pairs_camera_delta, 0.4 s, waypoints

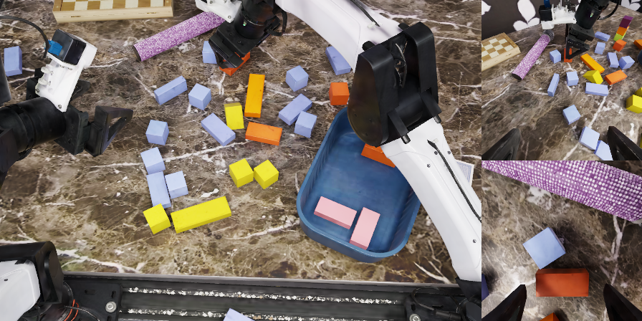R -9 -208 885, -27 26 93, 63 -68 38, 78. L -200 -86 685, 53 -34 78, 79 53 -31, 84. Camera 702, 0 -50 -87

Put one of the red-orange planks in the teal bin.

R: position x=+0 y=+11 z=+15 rotation rx=-1.4 ry=+0.7 rz=-0.4 grip=+1 | L: position x=+0 y=+0 z=+0 rotation rx=+0.1 ry=-0.1 rz=+0.0 grip=-1
